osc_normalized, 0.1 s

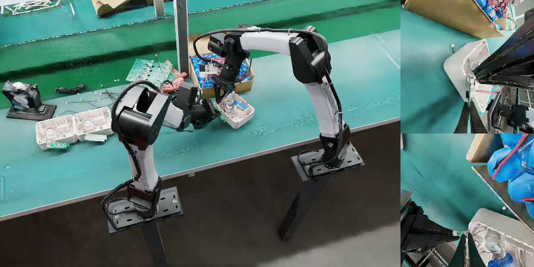R 306 -15 72, -26 39 -88, 46 -75 -47, 3. L 259 3 55, 25 -79 -56, -12 -60 79, 2. Camera -443 269 1004, 55 -16 -82, -27 -96 0

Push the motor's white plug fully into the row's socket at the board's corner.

[0.000, 0.000, 0.000, 0.000, 0.000, 0.000, 1.00, 0.001, 0.002, -0.003, 0.007, 0.001, 0.003, 1.00]
